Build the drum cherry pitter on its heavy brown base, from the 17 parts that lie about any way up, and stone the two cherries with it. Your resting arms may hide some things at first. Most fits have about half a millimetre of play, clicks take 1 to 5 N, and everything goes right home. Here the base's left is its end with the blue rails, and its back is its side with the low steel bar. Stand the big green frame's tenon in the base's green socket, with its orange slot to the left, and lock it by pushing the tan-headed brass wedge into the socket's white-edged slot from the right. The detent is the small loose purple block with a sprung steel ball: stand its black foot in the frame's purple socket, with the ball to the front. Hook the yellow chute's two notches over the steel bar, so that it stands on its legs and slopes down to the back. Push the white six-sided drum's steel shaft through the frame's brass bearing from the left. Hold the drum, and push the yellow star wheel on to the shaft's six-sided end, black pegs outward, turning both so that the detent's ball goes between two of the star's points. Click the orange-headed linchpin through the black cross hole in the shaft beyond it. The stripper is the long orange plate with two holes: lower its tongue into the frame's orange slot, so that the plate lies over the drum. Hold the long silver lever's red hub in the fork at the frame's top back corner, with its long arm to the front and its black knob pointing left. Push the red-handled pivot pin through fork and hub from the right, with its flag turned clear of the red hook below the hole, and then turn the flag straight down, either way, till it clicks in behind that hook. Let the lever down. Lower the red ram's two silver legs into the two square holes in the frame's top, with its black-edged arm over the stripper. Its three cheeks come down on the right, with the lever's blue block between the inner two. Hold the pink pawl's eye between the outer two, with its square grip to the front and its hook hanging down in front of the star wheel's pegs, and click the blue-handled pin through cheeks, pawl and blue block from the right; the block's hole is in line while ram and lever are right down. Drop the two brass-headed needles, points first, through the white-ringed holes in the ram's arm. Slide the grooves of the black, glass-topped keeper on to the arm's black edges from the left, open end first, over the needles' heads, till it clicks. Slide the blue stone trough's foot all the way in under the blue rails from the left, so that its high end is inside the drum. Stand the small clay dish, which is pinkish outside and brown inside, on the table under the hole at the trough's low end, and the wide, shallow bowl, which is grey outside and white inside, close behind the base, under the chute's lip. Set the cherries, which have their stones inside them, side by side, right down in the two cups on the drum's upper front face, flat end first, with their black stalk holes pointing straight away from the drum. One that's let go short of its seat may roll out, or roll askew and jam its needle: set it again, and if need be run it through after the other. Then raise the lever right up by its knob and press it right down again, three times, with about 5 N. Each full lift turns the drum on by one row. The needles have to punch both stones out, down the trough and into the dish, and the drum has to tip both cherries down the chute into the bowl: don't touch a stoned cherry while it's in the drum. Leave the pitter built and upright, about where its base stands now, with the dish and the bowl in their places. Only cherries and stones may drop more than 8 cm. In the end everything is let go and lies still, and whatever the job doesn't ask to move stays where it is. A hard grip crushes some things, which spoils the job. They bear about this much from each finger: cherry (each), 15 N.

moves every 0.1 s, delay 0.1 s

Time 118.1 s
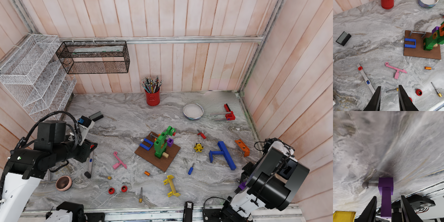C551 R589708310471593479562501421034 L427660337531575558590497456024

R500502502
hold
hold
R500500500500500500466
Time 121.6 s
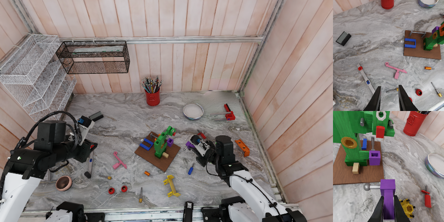C551 R529689349438548562558474577013 L427660337531575558590497456024

R464467506529487504490
R469469512523491505490
R475473516516495504490
R480478516512497503490
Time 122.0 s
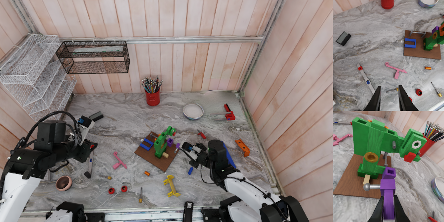C551 R519689348430540559548465581013 L427660337531575558590497456024

R487475514511499503490
R491471514512500504490
R495468514513500505490
R495469513512500505490
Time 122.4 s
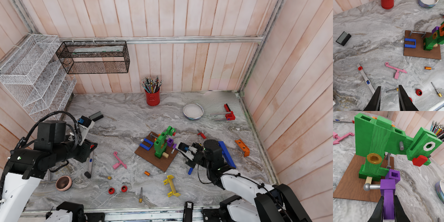C551 R517691349430541558547464581013 L427660337531575558590497456024

R495470512511499505490
R495472511511499504490
R495472511511499504490
R495472511510499504490
R495472511510499504490
R495472511511499504490
